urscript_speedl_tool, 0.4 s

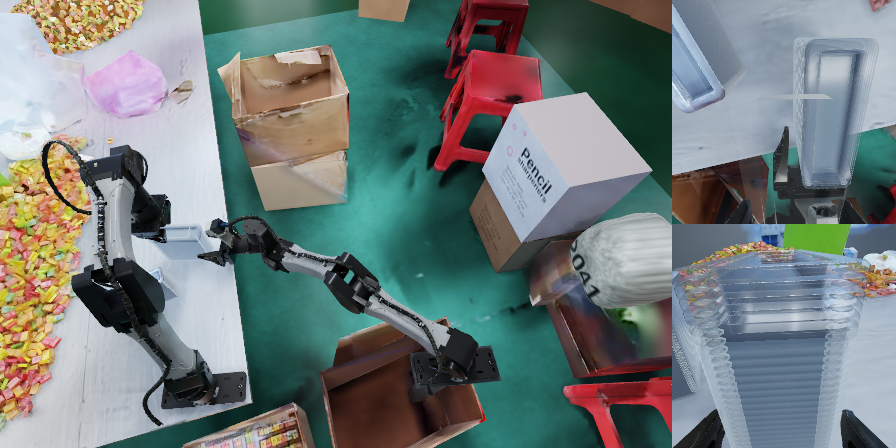R -399 930 496, -100 5 1, 1 4 100, 70. L -442 779 457, -1 100 5, -3 -5 100, 48. Camera 990, -2 86 52, 100 2 0

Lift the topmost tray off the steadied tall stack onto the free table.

speedl(in_tool([-0.003, -0.009, -0.095, 0.00, -0.02, 0.00]), a=5) # right
rq_move(62) # right
speedl(in_tool([-0.036, -0.216, -0.002, 0.02, -0.01, -0.15]), a=5) # left
rq_move(128) # left
